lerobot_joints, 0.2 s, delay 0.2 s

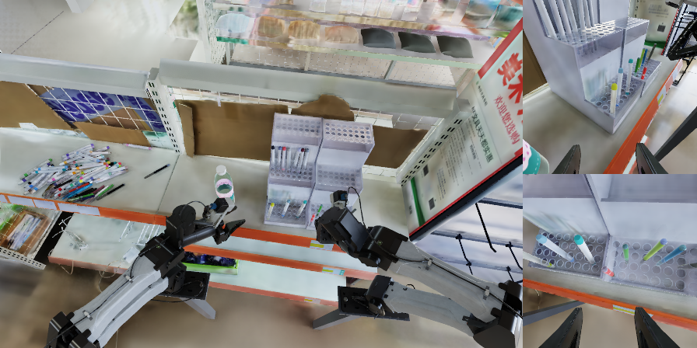R joints 58 54 42 -44 23 47, 185 -135 147, 61 23 -76, 14 -97 -19, 48. L joints -30 23 10 -5 23 6, 181 129 153, 56 -78 -28, -81 -59 2, 50. Camera -157 44 926, 54 3 -84, 9 -100 2
{"right_j1.pos": 58.4, "right_j2.pos": 54.2, "right_j3.pos": 42.0, "right_j4.pos": -43.7, "right_j5.pos": 23.1, "right_j6.pos": 46.8, "right_grip.pos": 52, "left_j1.pos": -30.1, "left_j2.pos": 23.0, "left_j3.pos": 10.1, "left_j4.pos": -4.6, "left_j5.pos": 22.8, "left_j6.pos": 5.8, "left_grip.pos": 54}

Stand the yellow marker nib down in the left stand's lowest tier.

{"right_j1.pos": 58.4, "right_j2.pos": 54.2, "right_j3.pos": 42.0, "right_j4.pos": -43.7, "right_j5.pos": 23.1, "right_j6.pos": 46.8, "right_grip.pos": 53, "left_j1.pos": -29.9, "left_j2.pos": 22.8, "left_j3.pos": 11.3, "left_j4.pos": -5.2, "left_j5.pos": 23.2, "left_j6.pos": 6.9, "left_grip.pos": 55}
